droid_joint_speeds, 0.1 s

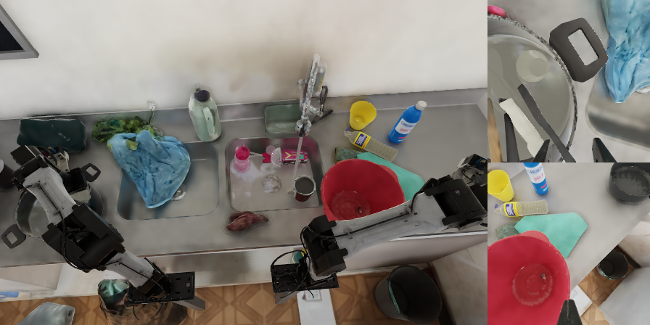R joints -81 80 100 -76 -26 -30, 120 -528 343, 50 -43 -75, -68 -74 -3, 0. L joints 43 98 88 -61 9 22, 301 476 180, 34 11 -93, 32 -95 1, 36. Camera -129 -40 988, 51 -2 -86, -7 -100 -2

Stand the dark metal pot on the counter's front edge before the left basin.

[-0.03, 0.00, 0.02, -0.01, -0.02, -0.02, 1.00, 0.00, 0.00, 0.00, 0.00, 0.00, 0.00, 0.62]
